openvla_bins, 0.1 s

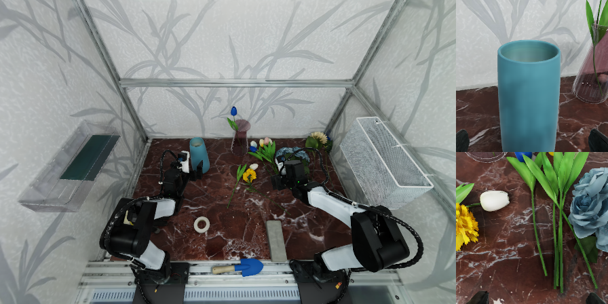R 249 117 902, -13 -10 99, 96 -27 10, 72. L -172 43 880, 22 -65 72, 97 16 -15, 94. Camera 882, 0 -64 -77

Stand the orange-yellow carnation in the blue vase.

122 128 126 118 128 125 151 126 133 118 132 132 130 254
